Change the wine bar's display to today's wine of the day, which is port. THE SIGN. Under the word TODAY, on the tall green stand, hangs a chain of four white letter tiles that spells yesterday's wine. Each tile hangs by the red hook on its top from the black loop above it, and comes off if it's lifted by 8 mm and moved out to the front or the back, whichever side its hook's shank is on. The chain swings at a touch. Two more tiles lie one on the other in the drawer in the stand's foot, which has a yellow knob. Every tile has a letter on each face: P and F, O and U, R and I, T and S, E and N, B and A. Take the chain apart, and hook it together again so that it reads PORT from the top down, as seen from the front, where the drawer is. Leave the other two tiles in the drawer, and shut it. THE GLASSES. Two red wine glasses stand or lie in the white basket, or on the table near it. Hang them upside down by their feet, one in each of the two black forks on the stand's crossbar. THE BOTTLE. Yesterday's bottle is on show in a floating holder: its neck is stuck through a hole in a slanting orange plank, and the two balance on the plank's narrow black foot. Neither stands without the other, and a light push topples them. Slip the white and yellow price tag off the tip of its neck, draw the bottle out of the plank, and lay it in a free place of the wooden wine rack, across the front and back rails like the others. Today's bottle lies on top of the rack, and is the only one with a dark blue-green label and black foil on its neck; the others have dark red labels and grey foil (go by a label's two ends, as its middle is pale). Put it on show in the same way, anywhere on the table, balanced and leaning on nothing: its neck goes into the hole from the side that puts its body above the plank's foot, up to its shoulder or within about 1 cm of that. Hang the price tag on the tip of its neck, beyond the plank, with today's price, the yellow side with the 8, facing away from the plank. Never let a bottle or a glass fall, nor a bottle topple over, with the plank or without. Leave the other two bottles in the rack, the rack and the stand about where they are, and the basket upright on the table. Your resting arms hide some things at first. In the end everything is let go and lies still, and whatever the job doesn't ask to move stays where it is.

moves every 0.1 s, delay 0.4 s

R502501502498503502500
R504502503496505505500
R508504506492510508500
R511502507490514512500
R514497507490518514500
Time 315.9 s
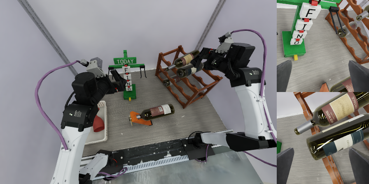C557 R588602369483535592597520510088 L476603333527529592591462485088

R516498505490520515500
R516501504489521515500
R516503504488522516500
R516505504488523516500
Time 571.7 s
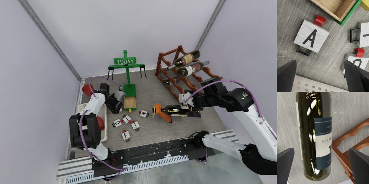C557 R571640316448582524501472596087 L459689333540590516556490418074

L513486507509522490500
L512496505507515490500
L510501504505510491500
L509505505503506491500
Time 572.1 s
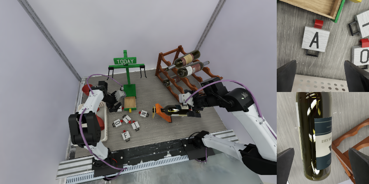C557 R571640316448582524501472596087 L459685335547588512532496405074

L509507504502504492500
L509506502501502492500
L508505502501501492500
L508505503502501492500
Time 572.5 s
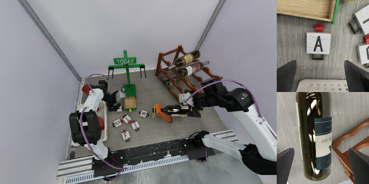C557 R571640316448582524501472596087 L460685336549586510520500402074

L508506504502501492500
L508508503501501492500
L508505504501501492500
L508502504501501492500
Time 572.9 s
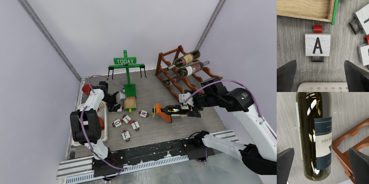C557 R571640316448582524501472596087 L460688336549586509519500402074

L508499503501501492500
L508498502501501492500
L508498502501500492500
L508498502501500492500
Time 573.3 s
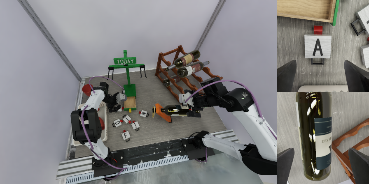C557 R571640316448582524501472596087 L460690336550586509518500402074

L508498502501500492500
L506498501501500493500
L504499501500500495500
L502499500
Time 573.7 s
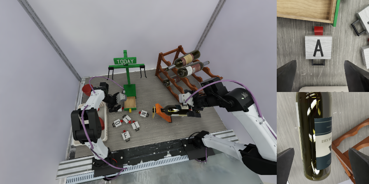C557 R571640316448582524501472596087 L461690336551586509518500402074

hold
hold
hold
hold
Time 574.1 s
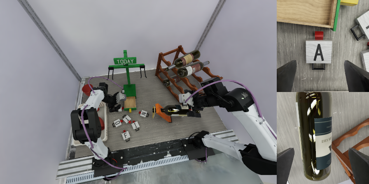C557 R571640316448582524501472596087 L462690337556582510518499402074

hold
L498508501
L497516502
L497517502
L497521501
L497519501
L497517502
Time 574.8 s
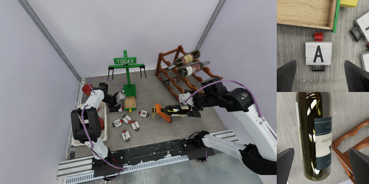C557 R571640316448582524501472596087 L462691337557582510518499402074

L497516501
L498513502
L498512501
L498512501501501501500
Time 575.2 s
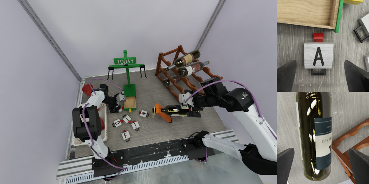C557 R571640316448582524501472596087 L462696337557582509518498402074

L498513501
L498513500
L499510500
L499507499
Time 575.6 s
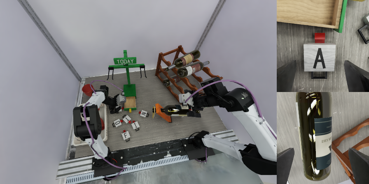C557 R571640316448582524501472596087 L462699337557582509518499402074

L499504500
L499504499
L499504498
L499504498
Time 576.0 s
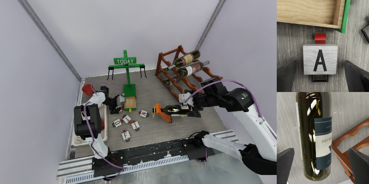C557 R571640316448582524501472596087 L461701337557582509517499401074

L499503498
L499502500
hold
hold
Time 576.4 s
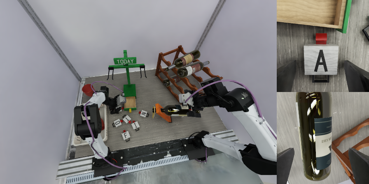C557 R571640316448582524501472596087 L461701337556582509517500401074

hold
hold
hold
L499500499500500501468
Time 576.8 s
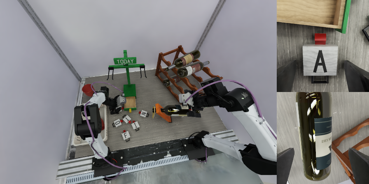C557 R571640316448582524501472596087 L461702337557582509517500401074

L499500499500500501468
L499500499500500501476
L499500500500500501494
L499500500500500501494
L499500500500500501494
L499488500500500501504
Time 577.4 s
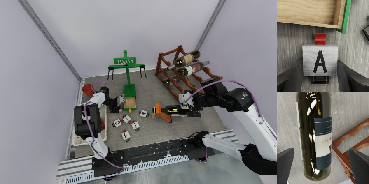C557 R571640316448582524501472596087 L461702337557582509517499401049

L499477499
L498469499500499502490
L497462500501499504490
L497465502503496508504
L496471502504495512500
L498482501504491517500
L500492500504489520500
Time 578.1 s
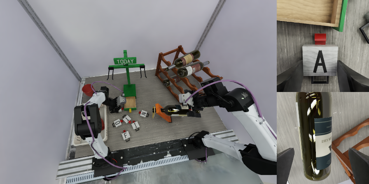C557 R571640316448582524501472596087 L461700336555583507517497402049

L502497500504486522500
L500497505506484523500
L499489511509481523500
L499483513511479522500
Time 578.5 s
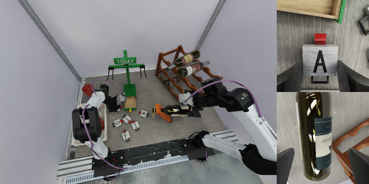C557 R571640316448582524501472596087 L459697335543590510521500402049

L500472516513476520500
L500464517514474517500
L502458520515472511500
L505453524516471506500
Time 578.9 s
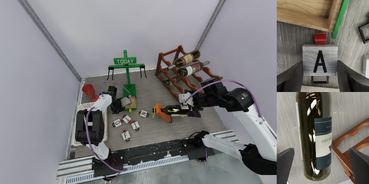C557 R571640316448582524501472596087 L460699334520597513531506405049

L512453528517470499500
L517457526516470493500
L522467523514471488500
L524473521513472485490
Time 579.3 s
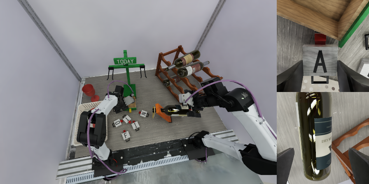C557 R571640316448582524501472596087 L461695336501598521547518414049

L526478522513473484504
L528481525514474483500
L530483527515474482500
L531484529516474481500
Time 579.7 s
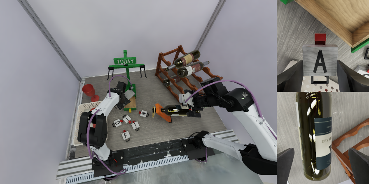C557 R571640316448582524501472596087 L464689340499596529568522430049

L533485528516474481500
L532487526515474482500
L530490522514473483500
L527492518513473485500
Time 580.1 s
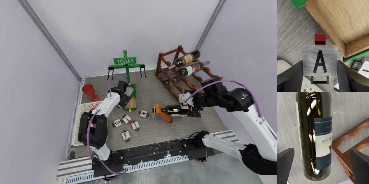C557 R571640316448582524501472596087 L469688343501593536585519450049

L520493515511479489500
L517492514511480491500
L515491514511481492500
L514491513511481492500
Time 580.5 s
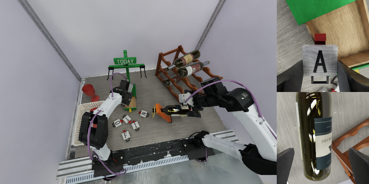C557 R571640316448582524501472596087 L476688347503589545595510472049

L515490512511481493500
L514489513511481493490
L512488513511483494504
L511489512511486494500
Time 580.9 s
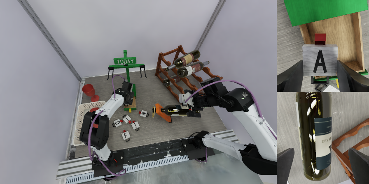C557 R571640316448582524501472596087 L479689347501588548599506488049

L508489511509489496500
L506488511509493497490
L506486512508495497504
L506486512508496498500
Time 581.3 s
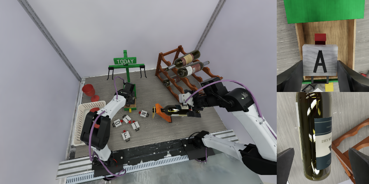C557 R571640316448582524501472596087 L481689348497586551600503502049

L506486511508497498500
L505487511507498498500
L504488509506499498500
L502490506504499499490
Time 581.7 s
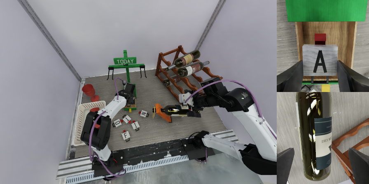C557 R571640316448582524501472596087 L482690348495585552600502507049

L501491504503500499490
L501492502502500499504
L501493502
L501495501
